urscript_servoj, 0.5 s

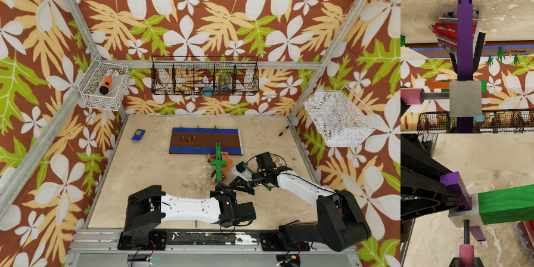R joints 17 79 39 -26 -63 -48, 199 -84 116, -10 90 -43, 97 -2 -26, 11. L joints -82 102 72 -47 -60 107, 192 -28 146, 86 0 -50, 1 100 3, 12. Camera -109 64 874, 63 0 -78, 0 -100 1
servoj([0.2978, 1.3762, 0.6726, -0.4590, -1.0938, -0.8449]) # right
rq_move(225) # right
servoj([-1.4388, 1.7844, 1.2631, -0.8252, -1.0458, 1.8624]) # left
rq_move(223) # left

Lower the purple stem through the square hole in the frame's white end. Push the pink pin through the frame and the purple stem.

servoj([0.3783, 1.3685, 0.6620, -0.2980, -1.0828, -0.7112]) # right
rq_move(255) # right
servoj([-1.4535, 1.7813, 1.2783, -0.7322, -1.0157, 1.8441]) # left
rq_move(255) # left
